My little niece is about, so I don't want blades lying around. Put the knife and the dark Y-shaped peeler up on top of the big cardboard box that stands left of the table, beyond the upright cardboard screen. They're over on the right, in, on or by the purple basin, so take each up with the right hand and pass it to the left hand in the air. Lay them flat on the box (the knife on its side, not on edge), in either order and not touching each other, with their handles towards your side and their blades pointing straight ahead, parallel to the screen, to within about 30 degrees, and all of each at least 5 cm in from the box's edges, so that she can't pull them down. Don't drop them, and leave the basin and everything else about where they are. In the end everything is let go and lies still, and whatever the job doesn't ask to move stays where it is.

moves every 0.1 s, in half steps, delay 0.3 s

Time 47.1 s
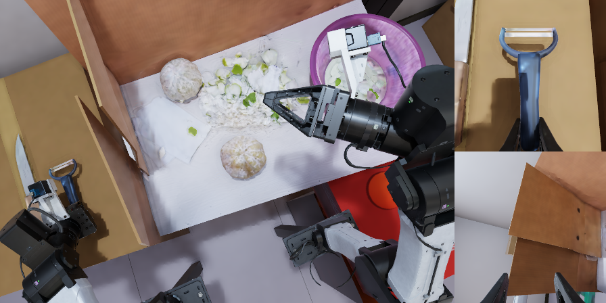C579 R516614290407516533526592531051 L413704257480583552591496541020

L497520501
L500520500
L500522500
L503526499
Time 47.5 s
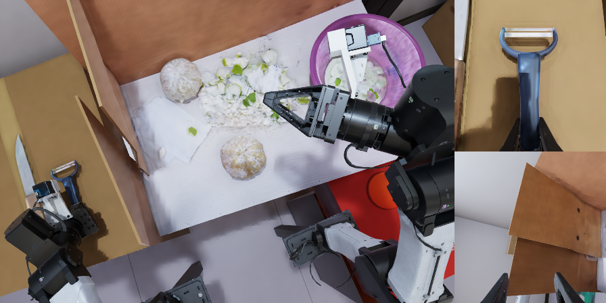C579 R516614290407516533526592531051 L412707257478583552591499541020

L503528499
L503522499
L503514499
L502510501
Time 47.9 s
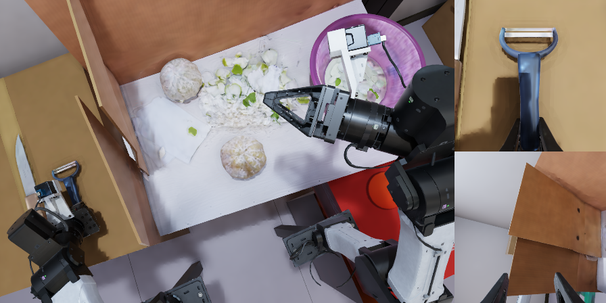C579 R516614290407516533526592531051 L412710257478583552591499541020

L503508499
L503510499
L503510497
L503510497
